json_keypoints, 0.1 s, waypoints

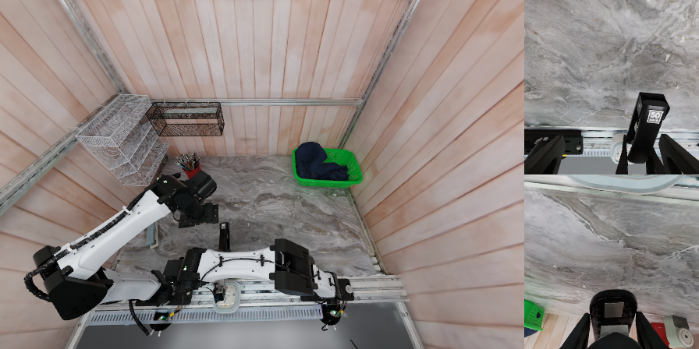R 108 82 110, 42 -11 -90, -5 99 -14, 40. L 208 148 200, 8 -7 -99, 9 -99 8, 85. Camera -46 -59 799, 62 -1 -78, -2 -100 0
{"right": {"points": [58.0, 95.1, 217.9, 109.7, 52.7, 113.9, 106.4, 111.8, 105.3]}, "left": {"points": [198.2, 156.5, 319.7, 212.5, 95.8, 204.6, 203.4, 199.7, 196.2]}}

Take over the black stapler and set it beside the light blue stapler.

{"right": {"points": [58.2, 96.4, 218.9, 108.2, 73.2, 111.8, 107.3, 93.0, 109.0]}, "left": {"points": [186.6, 111.0, 304.2, 199.8, 45.7, 191.4, 194.0, 150.2, 179.4]}}
